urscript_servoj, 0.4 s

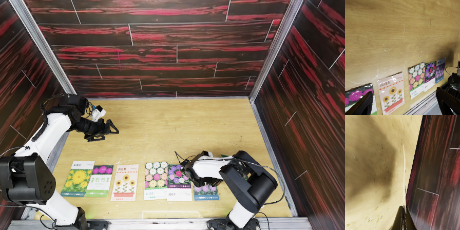R joints 41 96 40 -62 58 31, 215 -307 83, 38 -80 -46, 20 -42 89, 3. L joints 1 96 82 -63 32 -5, 350 222 183, 20 -52 -83, -2 -85 53, 89. Camera -115 -64 883, 63 0 -77, -1 -100 -1
servoj([0.7084, 1.6711, 0.7026, -1.0782, 1.0094, 0.5421]) # right
rq_move(247) # right
servoj([0.0116, 1.6713, 1.4353, -1.1068, 0.5587, -0.0824]) # left
rq_move(16) # left

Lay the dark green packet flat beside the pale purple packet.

servoj([0.7072, 1.7650, 0.6651, -0.9882, 1.0176, 0.5744]) # right
rq_move(255) # right
servoj([0.0771, 1.6154, 1.3734, -0.9392, 0.2901, 0.0276]) # left
rq_move(1) # left
